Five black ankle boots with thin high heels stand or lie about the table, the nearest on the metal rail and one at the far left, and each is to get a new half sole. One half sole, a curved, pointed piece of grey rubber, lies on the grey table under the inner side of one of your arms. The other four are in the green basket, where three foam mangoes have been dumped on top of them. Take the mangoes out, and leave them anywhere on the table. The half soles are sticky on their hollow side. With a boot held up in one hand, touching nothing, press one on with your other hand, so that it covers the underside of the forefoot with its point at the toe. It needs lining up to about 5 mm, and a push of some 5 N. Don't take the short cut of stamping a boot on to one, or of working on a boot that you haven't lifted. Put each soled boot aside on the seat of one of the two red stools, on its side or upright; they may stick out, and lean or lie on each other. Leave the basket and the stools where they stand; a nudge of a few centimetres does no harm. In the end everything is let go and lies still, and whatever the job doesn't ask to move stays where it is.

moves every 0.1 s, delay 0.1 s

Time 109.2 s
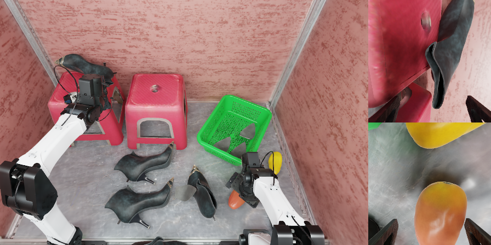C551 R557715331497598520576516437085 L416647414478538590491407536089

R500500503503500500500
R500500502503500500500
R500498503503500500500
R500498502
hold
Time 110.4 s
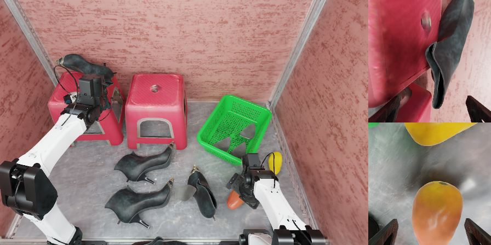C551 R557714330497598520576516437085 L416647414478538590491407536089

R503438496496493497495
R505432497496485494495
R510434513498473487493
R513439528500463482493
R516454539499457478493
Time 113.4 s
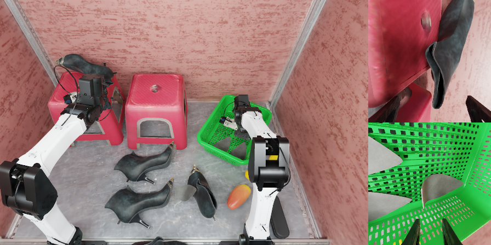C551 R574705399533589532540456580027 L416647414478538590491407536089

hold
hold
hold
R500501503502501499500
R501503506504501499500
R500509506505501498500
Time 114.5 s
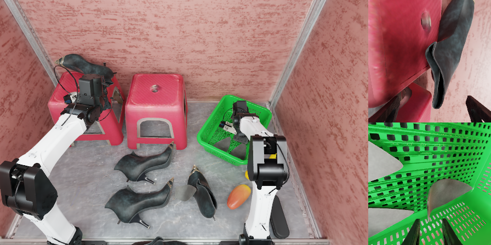C551 R575713400536587534539453579027 L416647414478538590491407536089

R504513509501500500500
R504512508
R504508505
R505504504
R503500504
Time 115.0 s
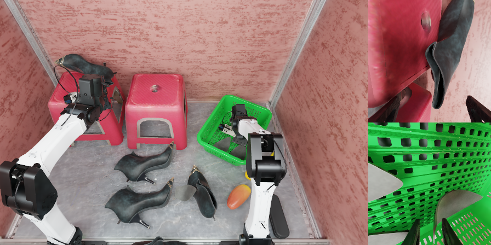C551 R576719402536587534538453580027 L416647414478538590491407536089

R502500503
R501500501500500501495
R500500501499500501495
R500500501499500501493
R500500501500500501493
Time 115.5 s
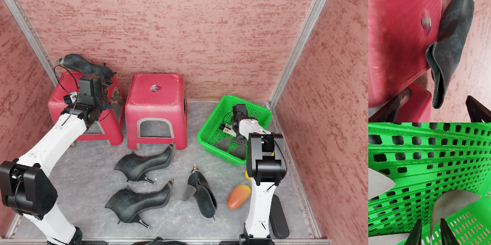C551 R576719402536587534538453579020 L416647414478538590491407536089

R500498501500500501493
R500497501500500501493
R499497502500500501494
R499497502500500500495
R499498501500500500495
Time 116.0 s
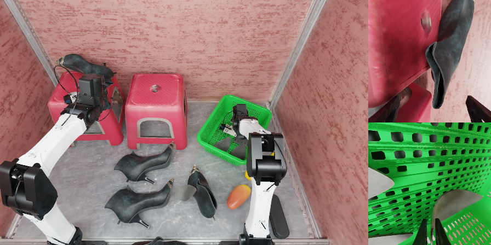C551 R577719402536587534538453579008 L416647414478538590491407536089

R499501500500500500495
R499502498
R499503497
R499503497
R499503497
R499503497499500500506
R499503497
R499503497
R499503497
R500503497
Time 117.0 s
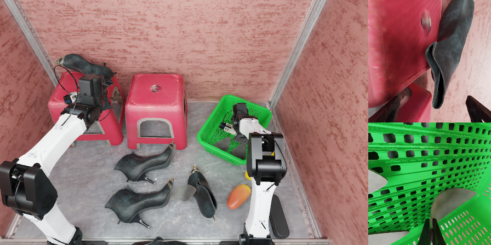C551 R577718403537586535538452579002 L416647414478538590491407536089

R500503497
R500503497
R499503497
R499503496
R500503496
R500496491496500501500 L501499491499499500500
R500490486493500501500 L502497482498498500500
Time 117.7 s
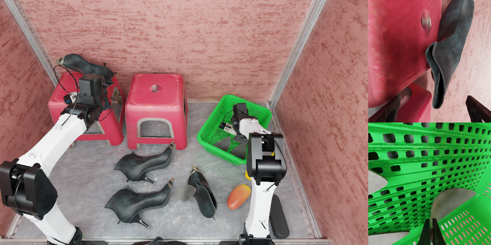C551 R577718403537586535538451578002 L416647414478538590491407536089

R496473480491501503500 L514485463503501498500
R492456474489502505500 L527470446509505495500
R475437469491502513500 L546462436518514489500
R461421471497503520500 L558459437525520485500
R444417473502501526500 L564472439528526482500
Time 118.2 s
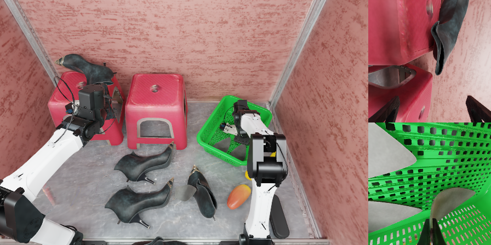C551 R574711395530592523542465584002 L427642397489532594490406531089

R429421473504499530500 L568481441528531480500
R420435468502496533500 L564487437528534479500
R417444465499494535500 L560483431529535477500
R417447463498493536500 L551479423530536476500
R418444463499492537500 L545477418531537475500
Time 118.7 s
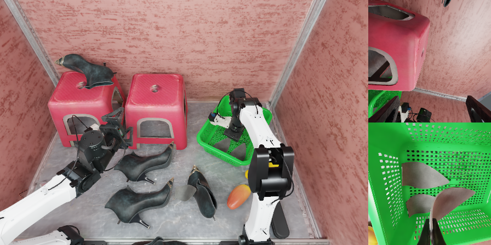C551 R546689382491598520548487587002 L454647367536502593477403511089

R418440462500489538500 L536478422529534477500
R419436460500487538500 L531479427526533478500
R421434458501484538500 L529481457517523485500
R423432457502481538500 L528485484510515491500
R427427456505478539500 L522485501505508495500
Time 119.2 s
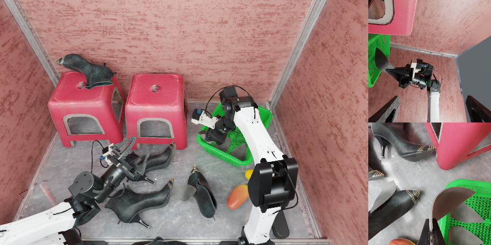C551 R517673368449585510534510593002 L467649346564477574463407503089

R431422455508475539500 L517485506504505496500
R438420456513472538500 L509478500505503494500
R444418456517471537500 L504479498505503494500
R456424463519474533500 L502483496504502495500
R465429470521477529500 L502485496503502496500
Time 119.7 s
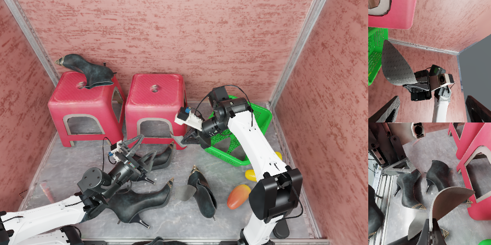C551 R495654353419558494501513599002 L471649348565477572463407503089

R477441479519484521500 L502486497503502496500
R485453485517489516500 L501486497503502496500
R491462489514493511500 L501488497503502497500
R494468492512495509500 L501492497502502498500
R495471493510496507500 L501496498
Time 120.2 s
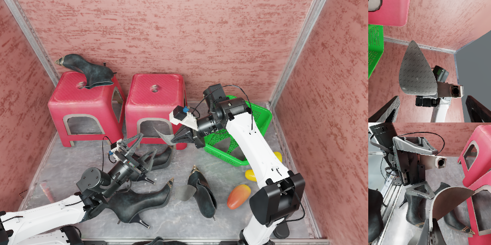C551 R490646349413548489489503599002 L472646348565473571461408502089

R496472494510497507500 L500498499
R496473494510497507500
R496474494509497506500
R497476495509497506500
R498483497506498504500
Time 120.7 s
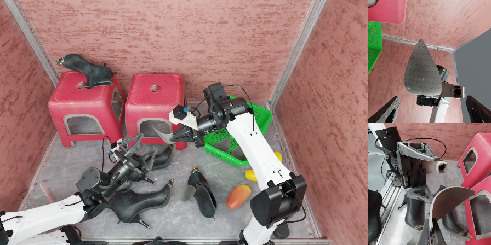C551 R489642348411545489487498599002 L472646347566473570460408502089

R500493499503499502500
hold
R500503502
R500503502
R500503502
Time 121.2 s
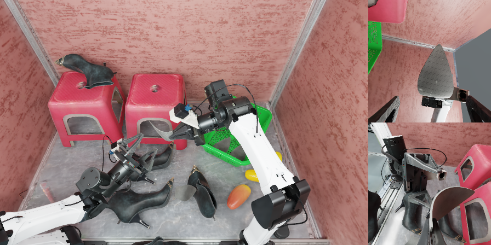C551 R489638347410543490485493599002 L472646347566472570460408502089

R500503502
R500503502
R500503502
R500503501
R500503501
R500503501
R500503501
R500503501
R500503501
R500503501
R500502501
R500502501
L504501501499502502500
L508502501499504504500
L511499504499506505500
L511498507500507506500
L510496512500504505500
L511497515500502504500
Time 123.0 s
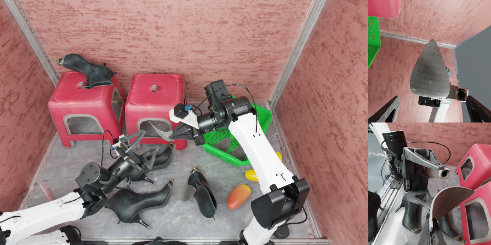C551 R489638347410543490485493599002 L474641349570472566462408502089

L512502514499501504500
L511505513499500503500
L508507509498500503500
L506507507499500503500
L504505505
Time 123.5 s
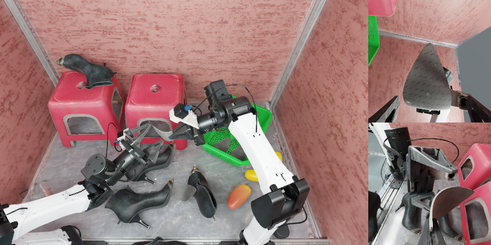C551 R489639347410543490486493599002 L477640352571474565463407503089

L503506504
L502507504
L502507504
L502507504
L501505503
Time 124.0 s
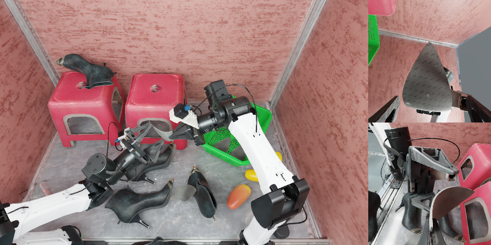C551 R489639347410543490486493599002 L478640353571474565464407503089

L500502502
hold
hold
hold
hold
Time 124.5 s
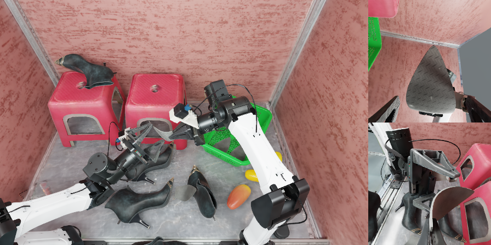C551 R489639347410543490486493599002 L478641353572475565465406503089

L500499501500500499500
L500498501501500498500
L500499502
L500498502
L500497501
L500496500
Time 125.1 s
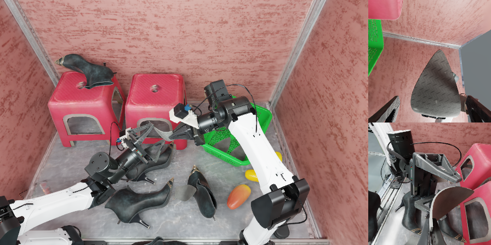C551 R489639347410543490486493599002 L479643355572476566466406504089

L499495499502500497500
L499494499
L498494498
L499495498
L499495498
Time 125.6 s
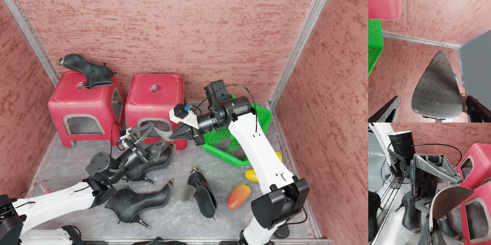C551 R489639347410543490486493599002 L479643355571476566465406503089

L499496499
L499498499
hold
hold
hold
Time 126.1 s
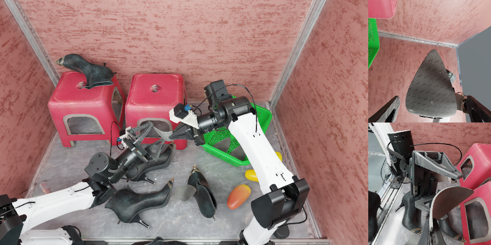C551 R489639347410543490486493599002 L479641354571473565463407501089

L500502500
L500502500
L500502500
L500502500
L500502500
L500502500
L500502500
L500502500
L500502500
L500502500
L500502500
L500502500
L500502500
L500502500
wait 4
L500501500499500501495
L500501500499500501495
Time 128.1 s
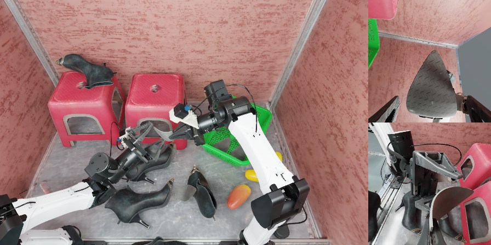C551 R489639347410543490486493599002 L478641354571473565463407502088

L500500500500500501493
L500499500500500500493
L500498499500500500493
L500498499500500500493
L500498499500500500493
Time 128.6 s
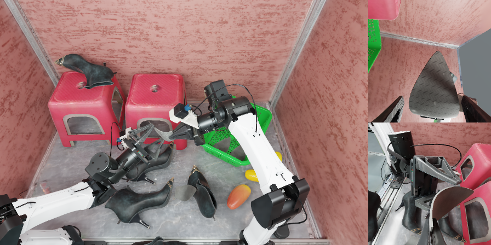C551 R489639347410543490486493599002 L479642355571475566464407503074

L499497500501500499493
L499496500501500499493
L499497500501500499493
L500497499501500499493
L500497499501500499493
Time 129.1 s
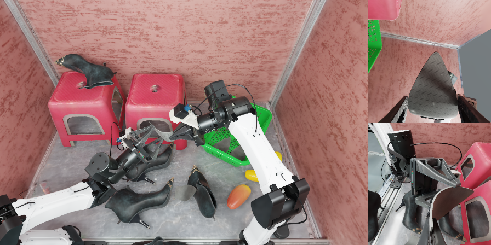C551 R489639347411544490486494599002 L479642355571475566464407503065

L500497499501500499495
L499497500501500499495
L499497500501500499506
L500497500
L500497499
L500497499
L500497500
L500498500
L500498500
L500498499
L500498499
L500498499
L500498500
L500498499
hold
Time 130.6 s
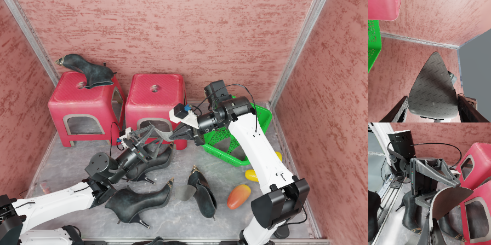C551 R489639347410543490486493599002 L478642355571474566464407502065

hold
R500500500500500500533
R500500500500500500533
R500500500500500500520 L501503501
L502508502497500503500
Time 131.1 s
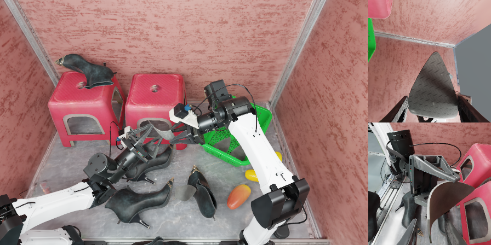C551 R489639347410543490486493599034 L478639354570470565461408499065

L502509502497500503500
L502509502497500503500
L502508502497500503500
L502507502497500503500
R509499493498499499500 L501505501
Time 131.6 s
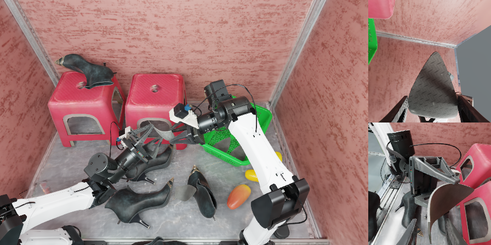C551 R489639347410543490486493599034 L478641354571473566463407502065

R517498487496497498500
R527488492501496500505 L499498500
R532479501506496503505 L499496500
R524470503518494505514 L499496499
R513467499527491506512 L500495499
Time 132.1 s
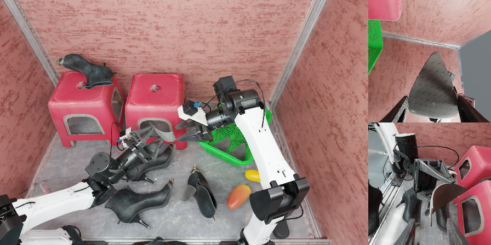C551 R496634349410543491484487598041 L479643355571475566465406503065

R493470482529488502517 L499495499
R478475469527486498511 L499495499
R463492452516486492517 L499496500
R458502442509488488511 L500497500
R463516438501494483517 L500498500
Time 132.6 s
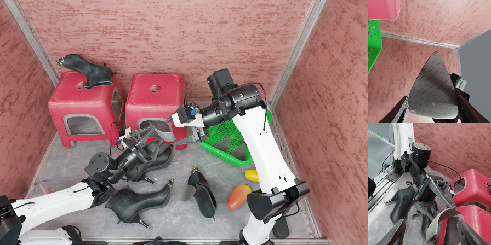C551 R486625335413546483463460584071 L478642355571475566464407503065

R467530442494499478511 L500498500
R474544448489505473517 L500498500
R478551452488510470511 L500498500
R488558454489515466507
R495559456492518465500
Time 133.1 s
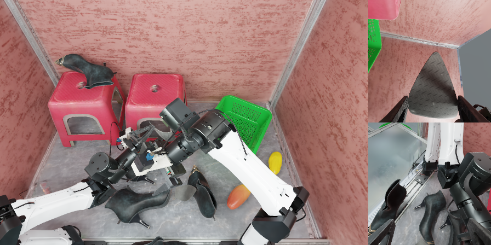C551 R472642306434568467446488584093 L478642355571475566464407503065

R506560460496520464500
R513562464499522463500
R517555473503519467500
R519547479506516472500
R516532490506511481500
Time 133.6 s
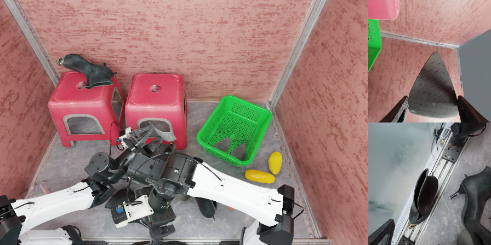C551 R474663287464588468457514589093 L478642355571475566464407503065

R513524494505507486500
R509513501504505492500
R507508503504504494500
R506507505503503495500
R506506504503502496500
